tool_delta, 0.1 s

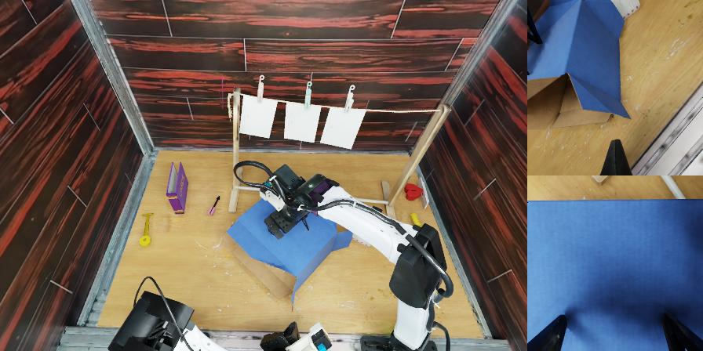R 55 734 413, -23 95 24, 73 0 69, 91. L 71 767 136, 31 53 79, 60 54 -60, 0. Camera 893, 0 78 63, 100 0 0

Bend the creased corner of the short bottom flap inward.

R474500515500486500501 L525525511480499502501
